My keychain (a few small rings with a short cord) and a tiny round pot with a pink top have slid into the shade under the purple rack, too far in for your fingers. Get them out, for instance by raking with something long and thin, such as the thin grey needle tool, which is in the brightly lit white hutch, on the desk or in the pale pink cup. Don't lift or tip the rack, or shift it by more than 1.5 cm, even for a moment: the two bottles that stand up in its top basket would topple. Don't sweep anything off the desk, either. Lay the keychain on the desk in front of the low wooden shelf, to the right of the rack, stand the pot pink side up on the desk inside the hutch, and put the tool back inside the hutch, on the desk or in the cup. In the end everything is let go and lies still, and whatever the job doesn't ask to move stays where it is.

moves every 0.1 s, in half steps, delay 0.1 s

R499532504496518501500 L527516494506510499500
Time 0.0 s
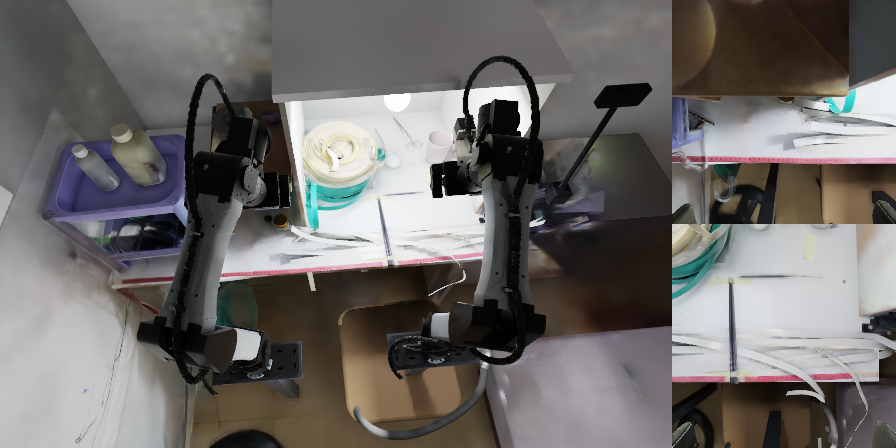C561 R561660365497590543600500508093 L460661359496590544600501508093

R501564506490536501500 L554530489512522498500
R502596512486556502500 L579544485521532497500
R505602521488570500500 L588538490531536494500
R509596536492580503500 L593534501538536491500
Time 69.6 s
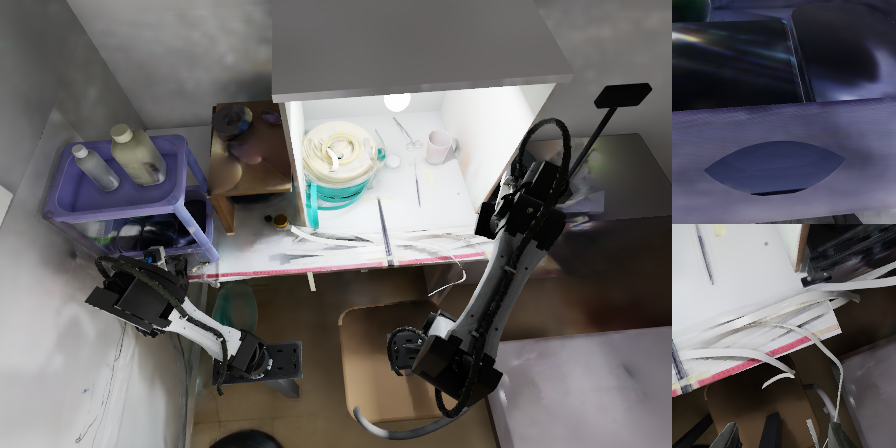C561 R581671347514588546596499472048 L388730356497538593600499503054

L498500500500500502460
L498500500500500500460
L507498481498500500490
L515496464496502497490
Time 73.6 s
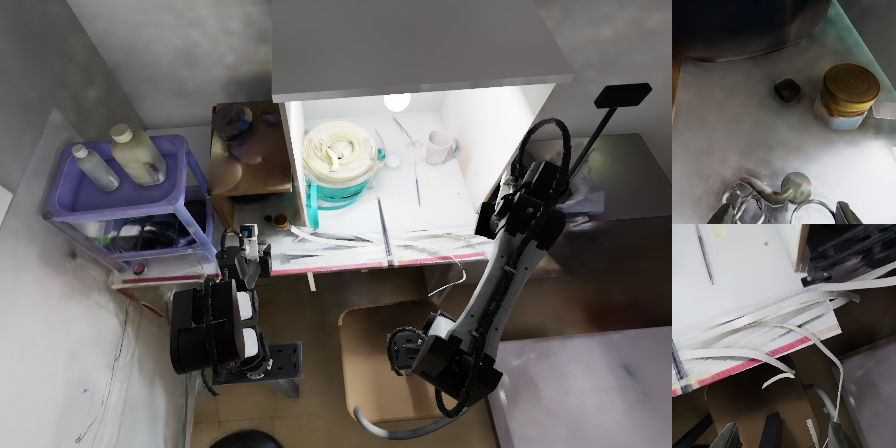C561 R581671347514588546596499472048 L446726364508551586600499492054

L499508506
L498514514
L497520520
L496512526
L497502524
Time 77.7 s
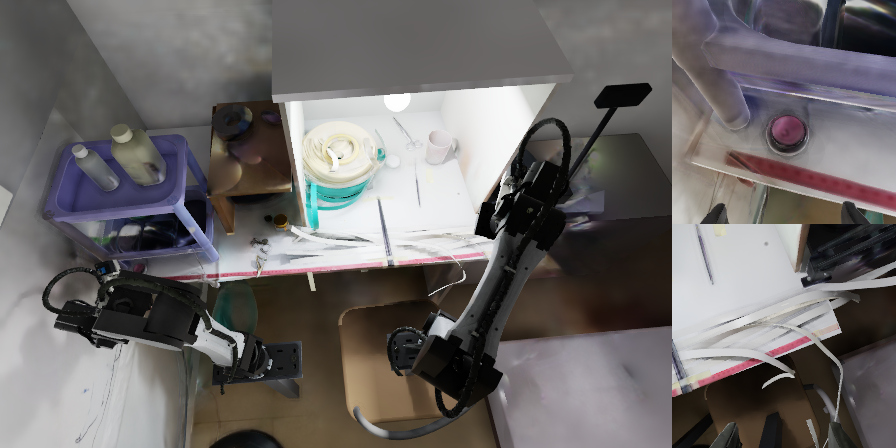C561 R581671347514588546596499472048 L369721336474559576595500532060

hold
hold
hold
L502496502
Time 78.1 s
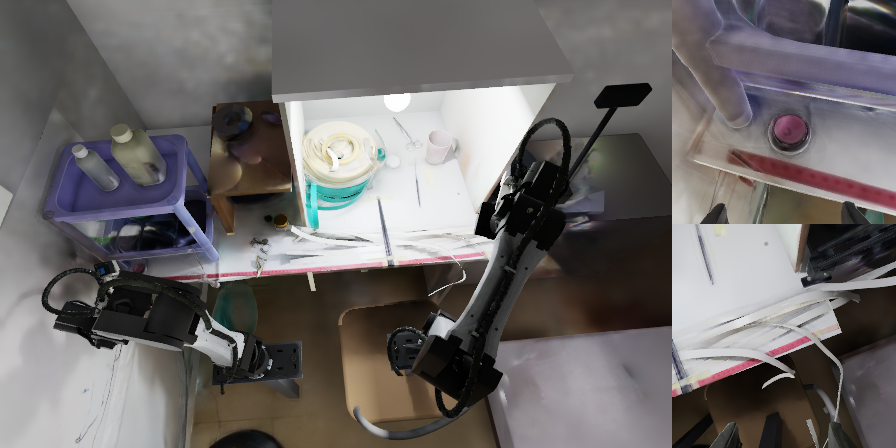C561 R581671347514588546596499472048 L368721336474559576594499533060

L504496503
L504498503
L504498503
L504498503
hold
L498504518508506503494
L493508533513510506494
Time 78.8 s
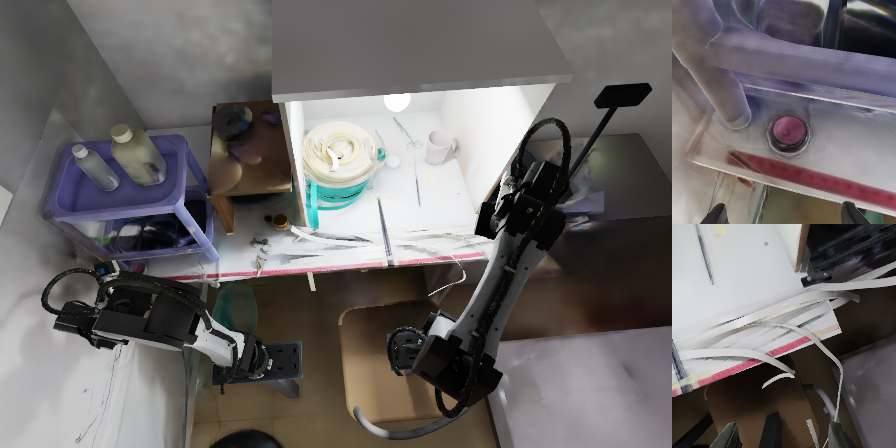C561 R581671347514588546596499472048 L368721336474559577595499532059

L490520545516512504495
L491536549514514502500
L491536547512510502500
L488528543510508503500
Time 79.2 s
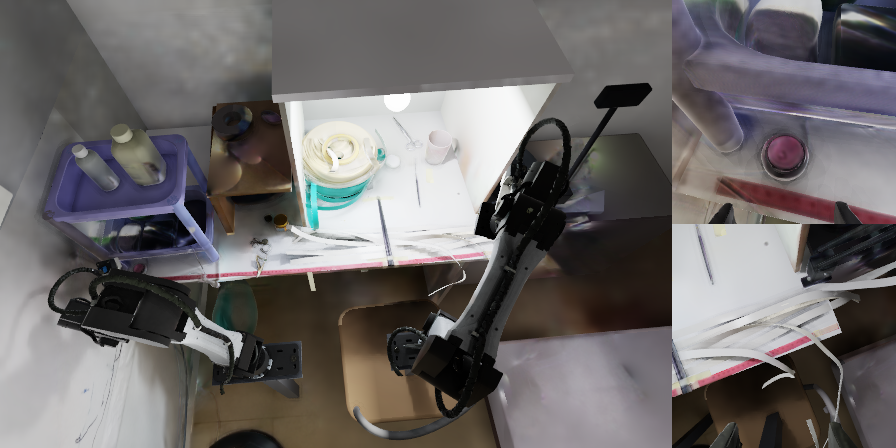C561 R581671347514588546596499472048 L368725342478553582596498527053

L483518536505504505500
L481516532
L482518530
L482520530498498502500
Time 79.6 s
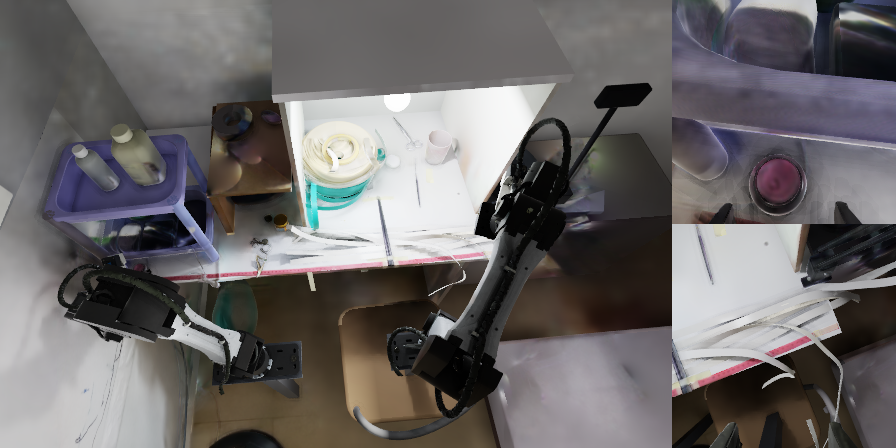C561 R581671347514588546596499472048 L367727346479550584597498525053

L485520520
L484516510
L484514502496496501500
L486514500
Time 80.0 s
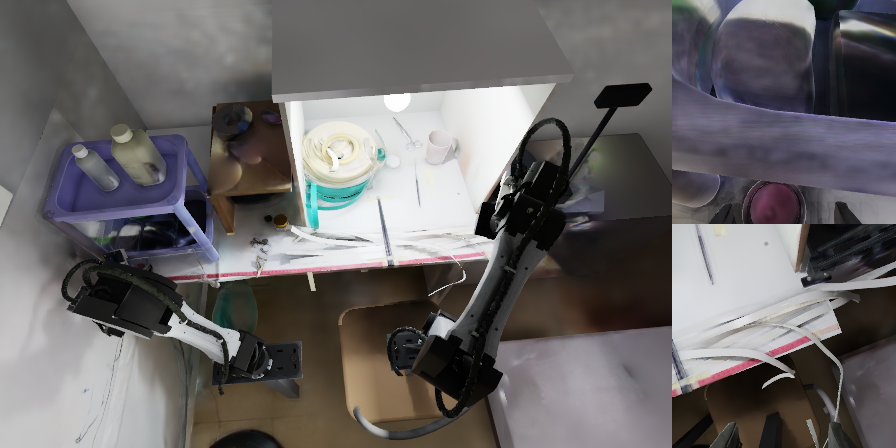C561 R581671347514588546596499472048 L366727349480549585597498524053

L490516501
L490516501
L492514501
L494508499
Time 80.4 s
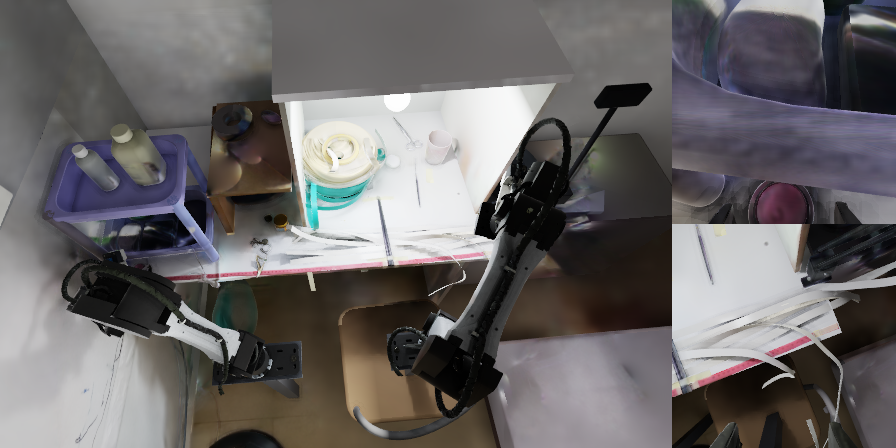C561 R581671347514588546596499472048 L365729349479551584597498525053

L496502499
hold
hold
hold
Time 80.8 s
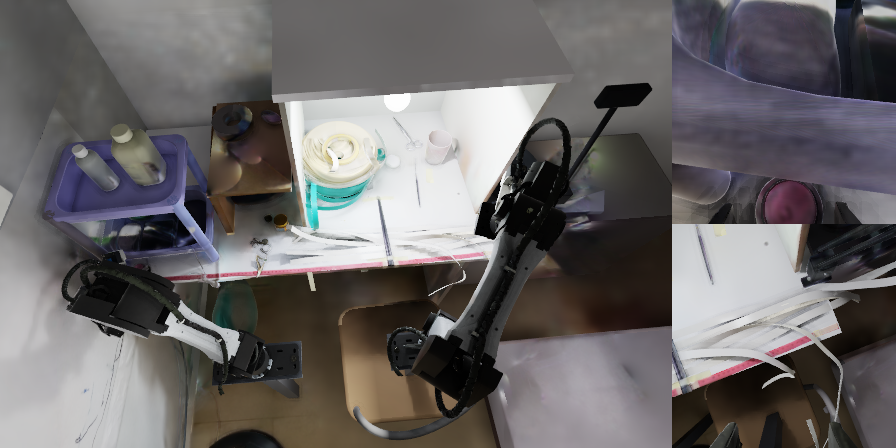C561 R581671347514588546596499472048 L364729349478551583597499526053

hold
L502500502500500500460
L502500502500500500460
L502500500500500500480
L502502500500500498481
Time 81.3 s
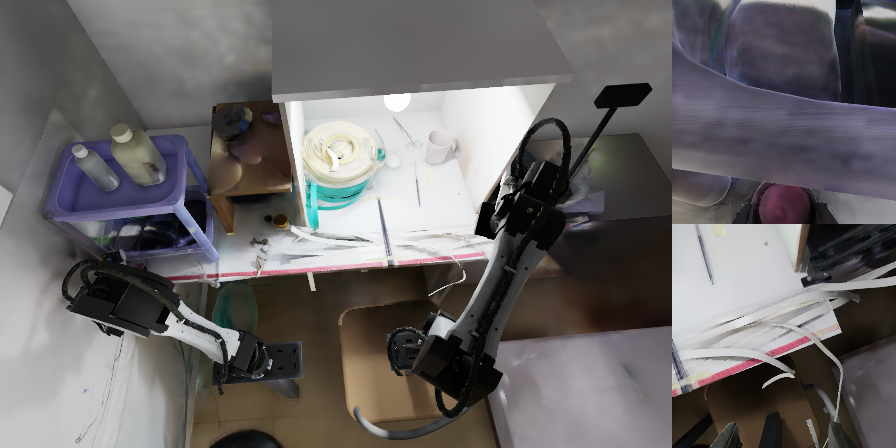C561 R581671347514588546596499472048 L365729349478551583597499526034

L500500500500500498481
L500500500500500498481
L510486487
L518472474501504496490
L548466448499508494490
L573460427495514493490
L627460429485530494490
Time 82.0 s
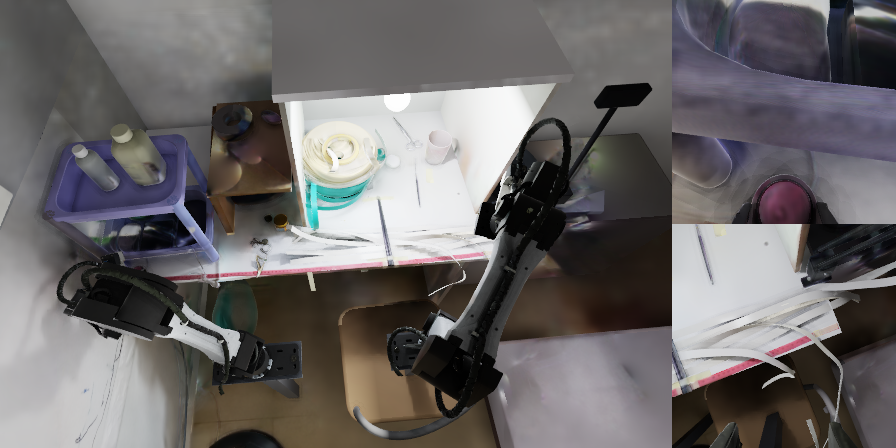C561 R581671347514588546596499472048 L367726343479553582597498526034

L673470443475544492490
L710476457467556487490
L726482459464560485490
L729482465464560483490
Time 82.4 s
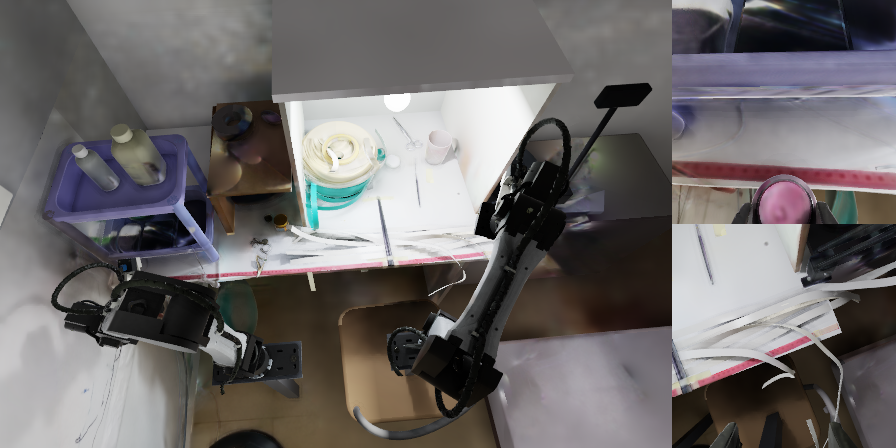C561 R581671347514588546596499472048 L388718336493563577600503506034

L731482466464556481490
L723476477468550481490
L714470485472544480490
L699466504480538481490
